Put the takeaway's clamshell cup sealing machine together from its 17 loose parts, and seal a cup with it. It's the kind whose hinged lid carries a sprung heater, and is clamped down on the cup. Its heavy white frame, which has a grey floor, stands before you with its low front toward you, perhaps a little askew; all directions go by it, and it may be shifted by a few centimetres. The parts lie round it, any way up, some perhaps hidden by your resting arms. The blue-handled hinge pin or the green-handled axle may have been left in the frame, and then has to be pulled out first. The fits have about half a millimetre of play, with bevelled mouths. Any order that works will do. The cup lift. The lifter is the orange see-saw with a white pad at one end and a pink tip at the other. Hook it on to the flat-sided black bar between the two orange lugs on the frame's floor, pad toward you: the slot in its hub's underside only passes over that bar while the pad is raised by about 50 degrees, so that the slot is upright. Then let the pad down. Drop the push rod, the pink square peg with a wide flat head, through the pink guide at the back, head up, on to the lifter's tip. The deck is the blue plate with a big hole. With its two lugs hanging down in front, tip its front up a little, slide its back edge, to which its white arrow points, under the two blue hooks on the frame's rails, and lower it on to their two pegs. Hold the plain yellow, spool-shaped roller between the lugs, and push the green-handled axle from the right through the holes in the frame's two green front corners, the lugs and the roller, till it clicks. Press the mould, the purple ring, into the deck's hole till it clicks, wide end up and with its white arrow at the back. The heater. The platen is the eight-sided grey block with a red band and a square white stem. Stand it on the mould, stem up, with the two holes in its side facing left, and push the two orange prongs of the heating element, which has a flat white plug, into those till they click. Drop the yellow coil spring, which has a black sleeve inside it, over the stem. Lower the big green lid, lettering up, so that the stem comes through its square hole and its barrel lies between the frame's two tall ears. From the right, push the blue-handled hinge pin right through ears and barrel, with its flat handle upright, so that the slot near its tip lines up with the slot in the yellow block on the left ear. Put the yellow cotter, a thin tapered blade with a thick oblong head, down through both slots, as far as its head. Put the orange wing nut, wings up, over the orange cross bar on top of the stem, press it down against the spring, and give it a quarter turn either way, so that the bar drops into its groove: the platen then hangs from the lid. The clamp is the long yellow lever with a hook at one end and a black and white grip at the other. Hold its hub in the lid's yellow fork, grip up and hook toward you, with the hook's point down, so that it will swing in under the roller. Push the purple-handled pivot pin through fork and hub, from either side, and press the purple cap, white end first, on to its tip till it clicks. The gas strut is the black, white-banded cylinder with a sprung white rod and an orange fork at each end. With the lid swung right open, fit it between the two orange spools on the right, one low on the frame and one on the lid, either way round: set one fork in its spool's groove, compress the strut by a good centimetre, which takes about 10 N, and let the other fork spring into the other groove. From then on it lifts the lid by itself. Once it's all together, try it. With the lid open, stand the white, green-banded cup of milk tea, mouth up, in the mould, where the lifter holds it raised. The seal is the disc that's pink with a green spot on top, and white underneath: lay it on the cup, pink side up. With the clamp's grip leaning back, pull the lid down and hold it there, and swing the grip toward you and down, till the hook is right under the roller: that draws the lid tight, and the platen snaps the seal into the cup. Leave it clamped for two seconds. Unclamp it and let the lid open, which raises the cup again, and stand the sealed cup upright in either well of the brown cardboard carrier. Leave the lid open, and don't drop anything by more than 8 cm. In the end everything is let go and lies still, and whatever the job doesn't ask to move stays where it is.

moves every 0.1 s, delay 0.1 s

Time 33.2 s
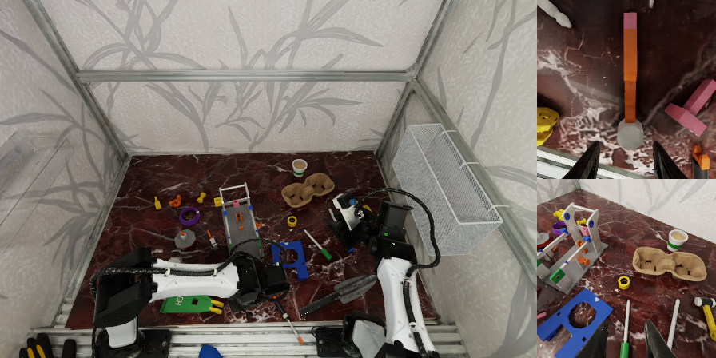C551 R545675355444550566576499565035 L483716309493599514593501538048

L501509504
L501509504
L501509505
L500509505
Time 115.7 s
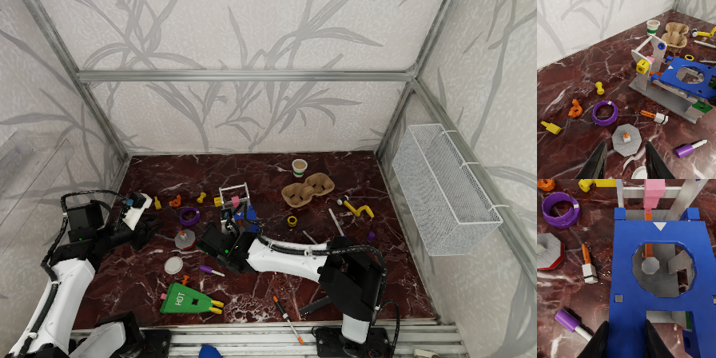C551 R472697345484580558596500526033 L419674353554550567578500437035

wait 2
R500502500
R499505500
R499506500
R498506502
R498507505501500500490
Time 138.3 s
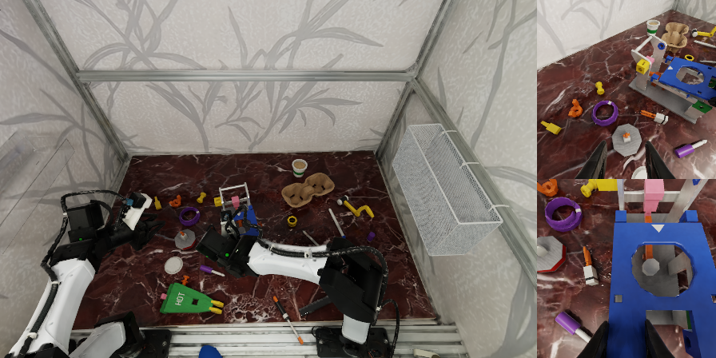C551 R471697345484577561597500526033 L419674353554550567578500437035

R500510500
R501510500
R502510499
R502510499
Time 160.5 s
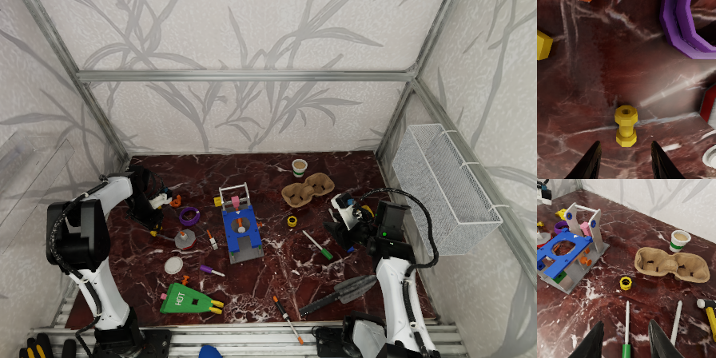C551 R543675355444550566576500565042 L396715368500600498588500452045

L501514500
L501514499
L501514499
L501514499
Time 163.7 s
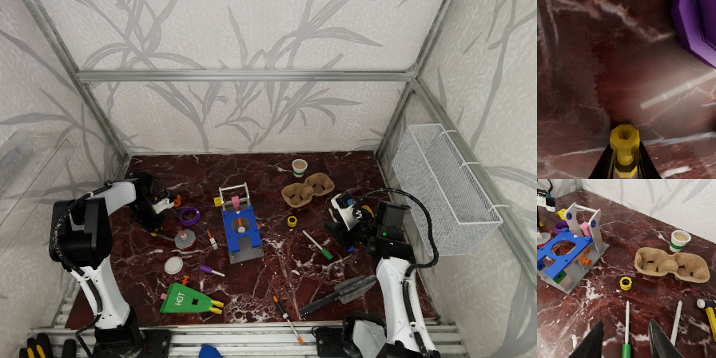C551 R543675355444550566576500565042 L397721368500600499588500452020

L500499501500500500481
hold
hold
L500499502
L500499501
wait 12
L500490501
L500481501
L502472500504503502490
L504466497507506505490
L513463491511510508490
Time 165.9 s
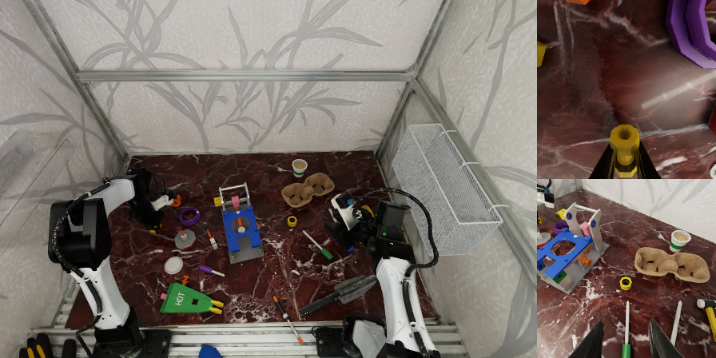C551 R543675355444550566576500565042 L397716369499600501587502451020

L521466485513513511490
L528475481513514512490
L530480485514513512490
L522487492512509510490
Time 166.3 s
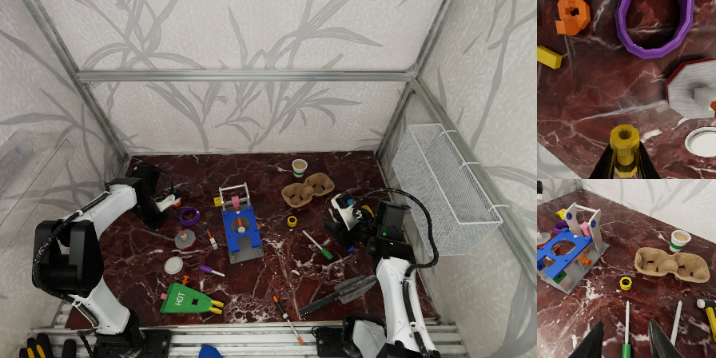C551 R543675355444550566576500565042 L406704364491598515579516440020

L522489494512507509490
L525489495512505509490
L526489493513505509490
L531488493514506509490
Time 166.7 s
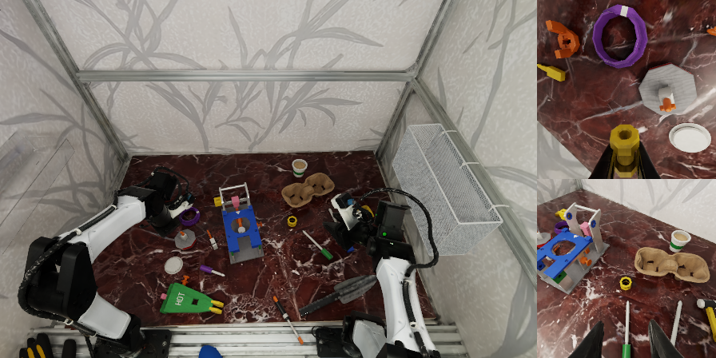C551 R543675355444550566576500565042 L414700361485596525570528434020

L530489493514504509490
L532489494514504509490
L533490494514504509490
L532491494514503508490
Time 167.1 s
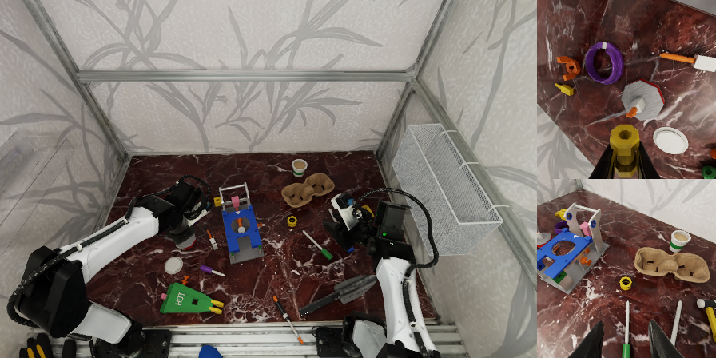C551 R543675355444550566576500565042 L428695357481591537559541430020

L531491494515503508490
L532491495515502508490
L533492496515502508490
L535493498515502508490
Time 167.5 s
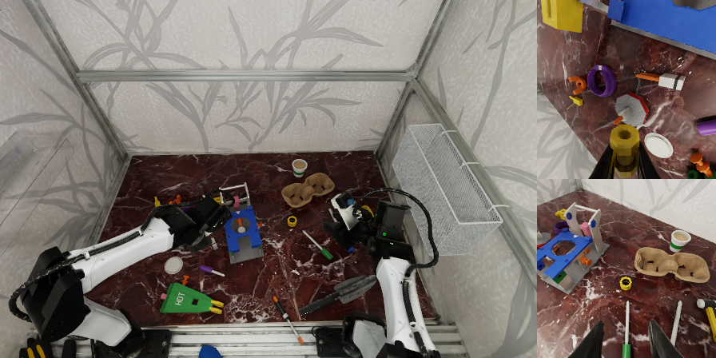C551 R543675355444550566576500565042 L443692353478584550547554430020

L536494500514502509490
L536495500514503509490
L536495499515503509490
L535496498515503509490
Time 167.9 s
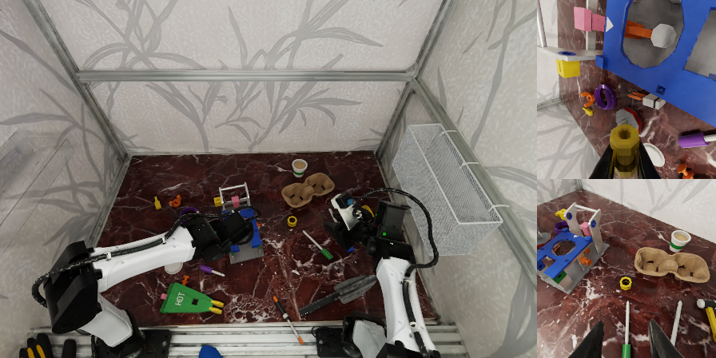C551 R543675355444550566576500565042 L457690350478576561537565433019

L536497499516504510490
L534498500515503509490
L530500501515504510490
L526501502515504509490
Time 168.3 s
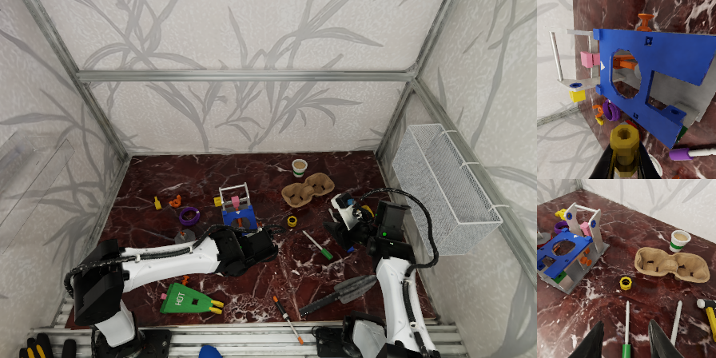C551 R543675355444550566576500565042 L470690347478568570527573437019

L521502503514504509490
L515506505514503507490
L511508507513503506490
L508509507511503505490
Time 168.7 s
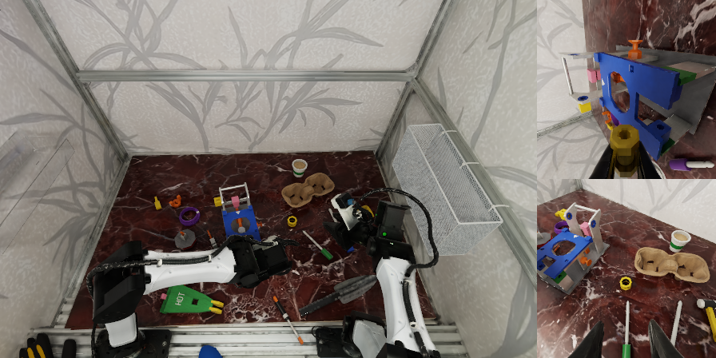C551 R543675355444550566576500565042 L477691346478560577518580443019

L503509506509502505490
L500512505507501505490
L498514505505500505490
L497516504504499505490
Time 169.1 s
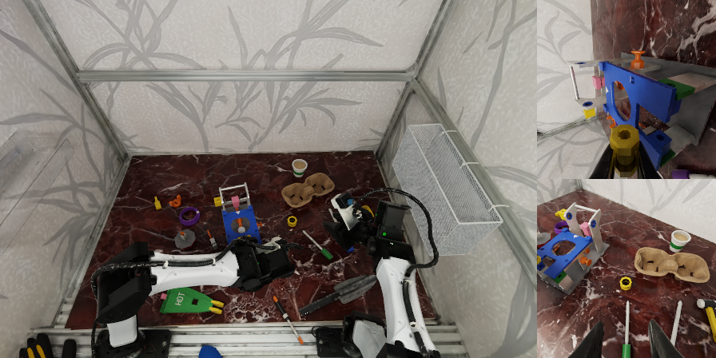C551 R543675355444550566576500565042 L480692347480554581516584448019

L496517503504499505490
L496517503504499504490
L495514503504499504490
L496511503504499503490
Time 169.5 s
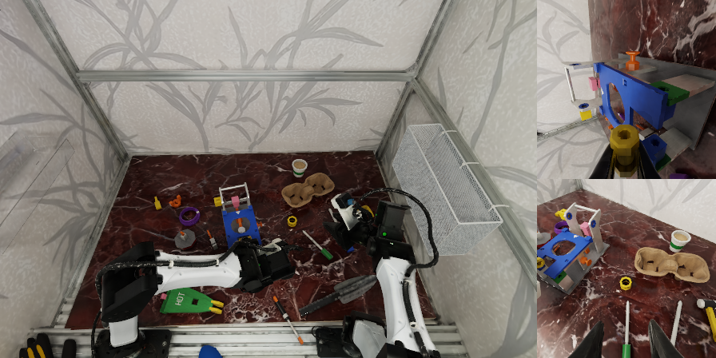C551 R543675355444550566576500565042 L480695347479554582515584448019

L496509503504499503490
L496509503504499504490
L495509503503499504490
L495509503503499504490
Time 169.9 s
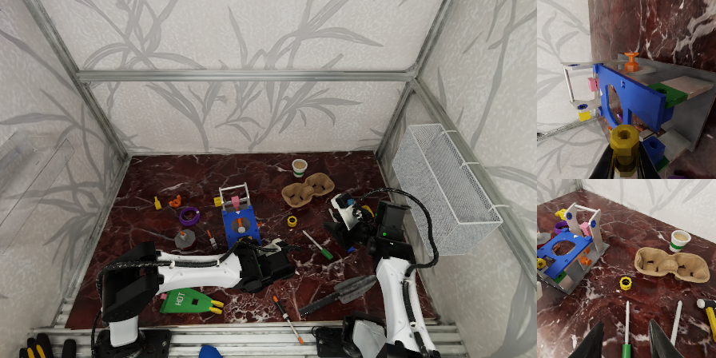C551 R543675355444550566576500565042 L481695347479554582515584448019

L495507502503500503490
L497503502502500502490
hold
L501498501
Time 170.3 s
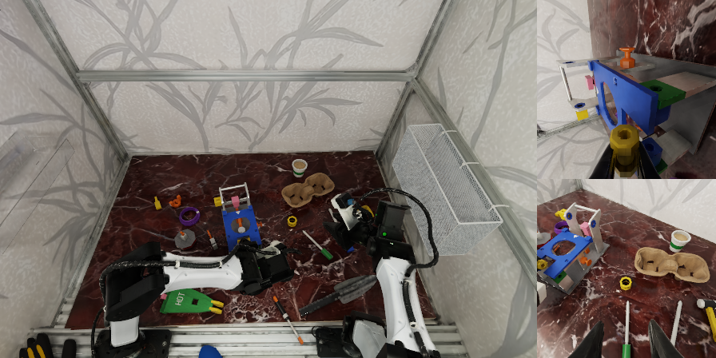C551 R543675355444550566576500565042 L479698347477551583512586450019

hold
hold
hold
R505508499495501495500
R510517497490501491500
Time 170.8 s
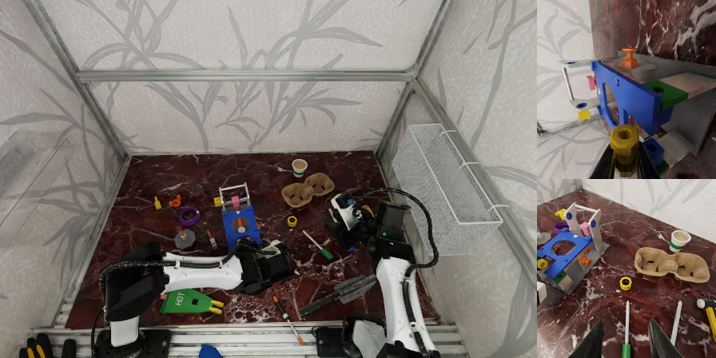C551 R543675355444550565576500565042 L479698348477550583512586451019

R514530494486501488500
R517537491485501486500
R516537489486501488500
R515538486487501488500
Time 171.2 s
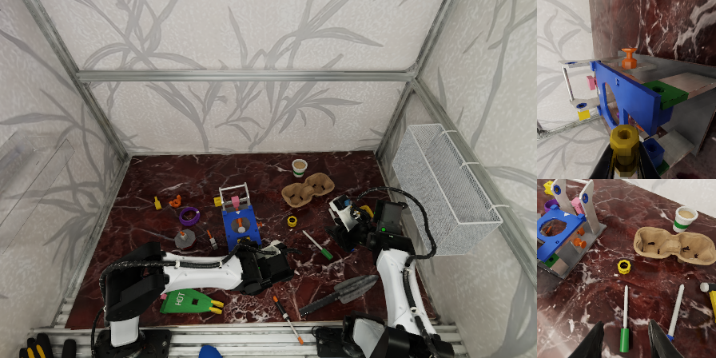C551 R546683354449562559576501565042 L479698348477550583512586451019

R514542484487501488500
R513544483487501489500
R511545480486501489500
R510541481487501489500
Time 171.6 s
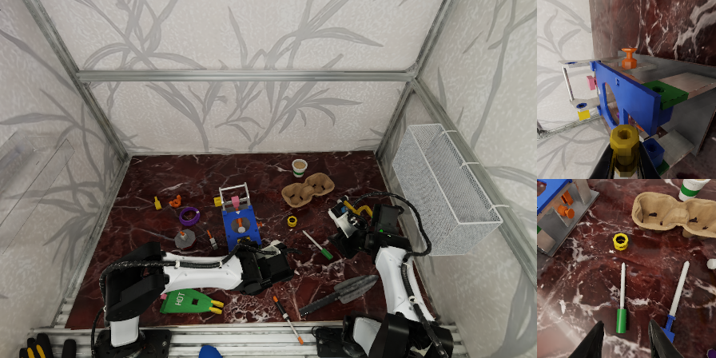C551 R550692351455572553576500565042 L479698348477550583512586451019

R508537482488501490500
R507532485490501491500
R504523489493500493500
R502519492494500493500
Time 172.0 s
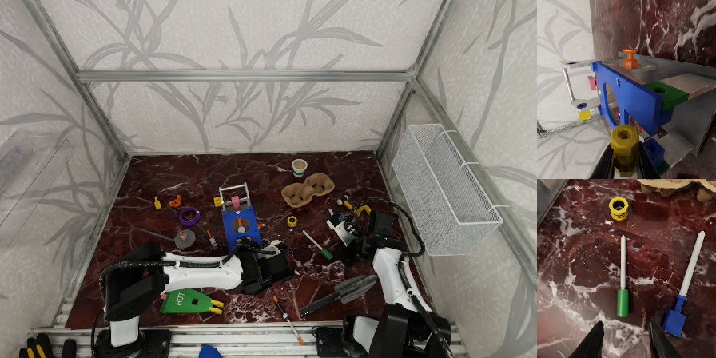C551 R552703347463581545578501563042 L479697348477550583512586451019

R501517495494500494500
R500518494494500494500
R501518494494501495500
R501516494494501495500
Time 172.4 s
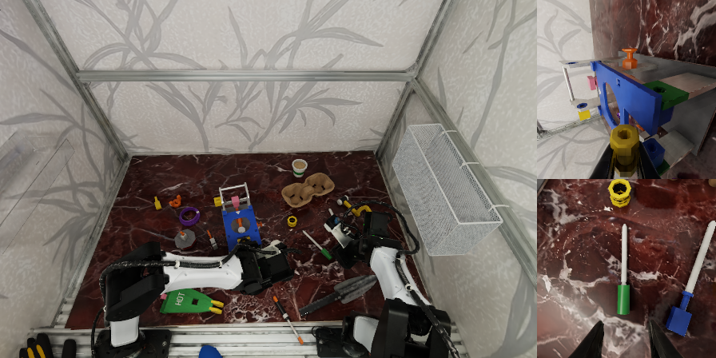C551 R552707346466585541577500564042 L479697348477550583512586451019

R501515495494501495500
R500515494494501495500
R501513494495501496500
R501511495496501497500
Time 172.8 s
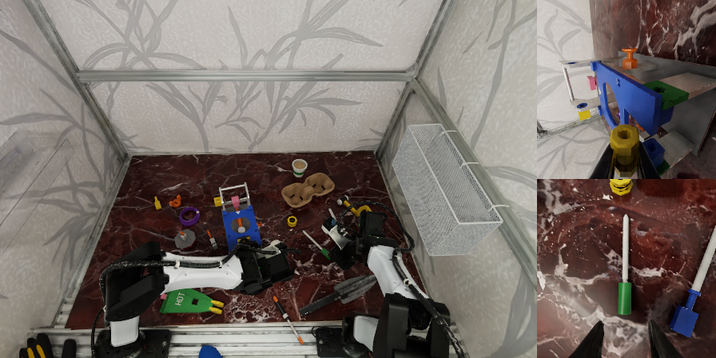C551 R552709345469587538577499564042 L479697348477550583512586451019

R502508495497501498500
R501507495497501499500
R500507495497501499500
R500507495497501499500
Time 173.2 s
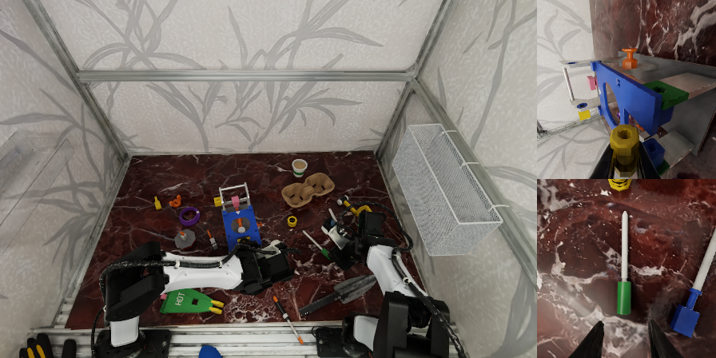C551 R552710345470588538577499564042 L479697348477550583512586451019

R500506495
R500503497
hold
hold
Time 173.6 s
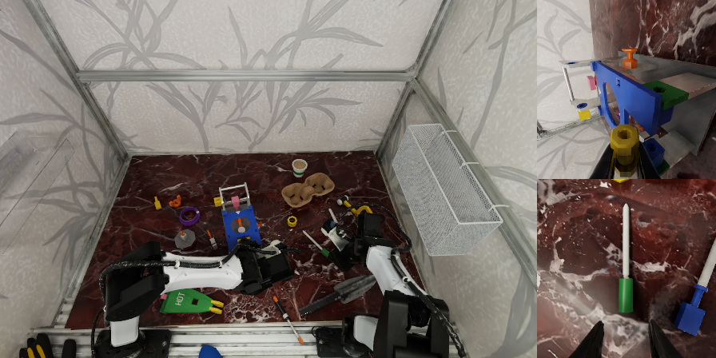C551 R553712344471589536578499563042 L479697348477551583512586451019

hold
R497508503
R494515505
R493518507
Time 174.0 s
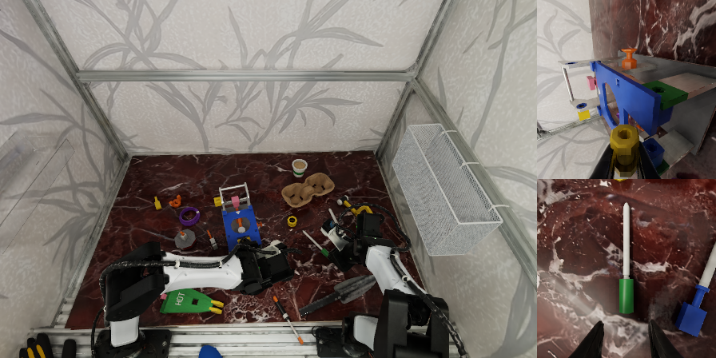C551 R552712344471589536578500563042 L479698348477551583512586451019

R496511509
R499506512503500500500
R499505512504500500500
R498506510
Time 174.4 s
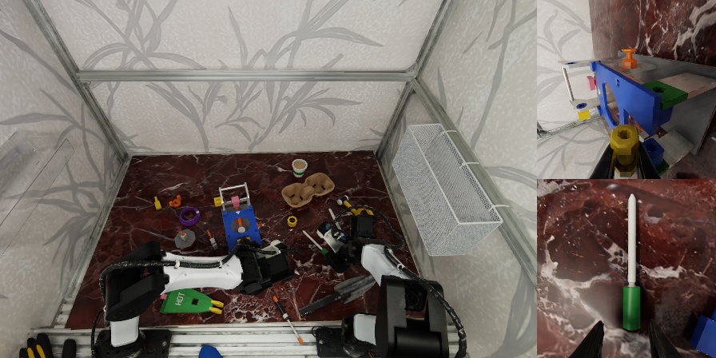C551 R550718345471590533577502564042 L479698348477551583512586451019

R498506508
R498505508
R498506507
R498506507
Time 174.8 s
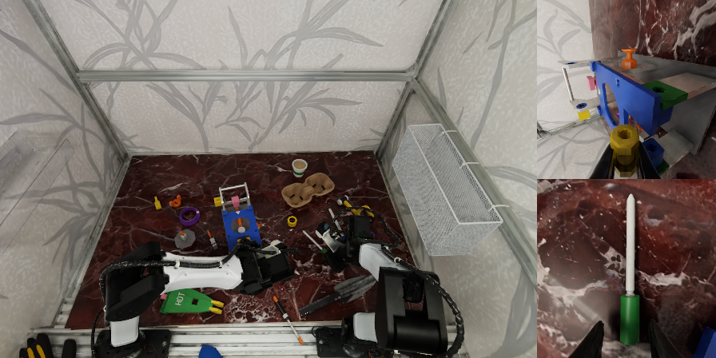C551 R549721346471589534577501564042 L479698348477551583512586451019

R499503506
R500500506
R500499505
R500499503
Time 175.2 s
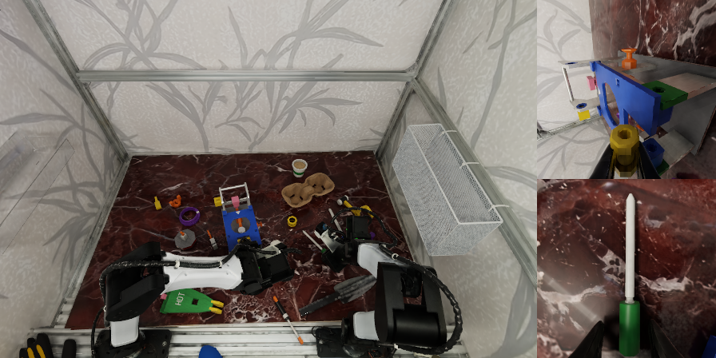C551 R549722347471589534577501564042 L479698348477551583512586451019

R500499502
hold
hold
hold
